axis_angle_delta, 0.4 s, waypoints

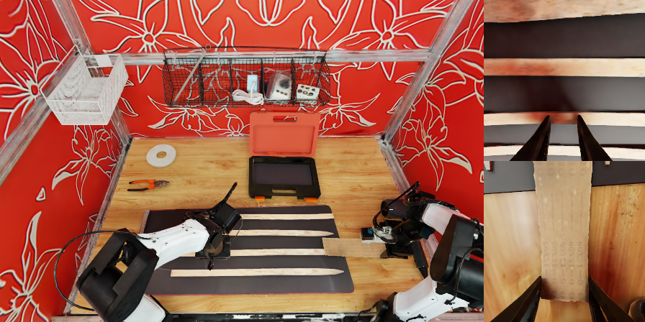R 231 -375 22, 7 22 -97, 100 -7 6, 58. L 219 160 20, 19 2 -98, 0 -100 -2, 37. Camera -124 69 875, 65 0 -76, -1 -100 -1

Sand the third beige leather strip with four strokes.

right position: -1.5 -0.2 3.0; rotation: -0.10 0.96 -0.24 2.8; gripper: 4.2
left position: 0.0 0.0 -0.6; rotation: 0.79 0.55 0.27 0.4; gripper: 3.7
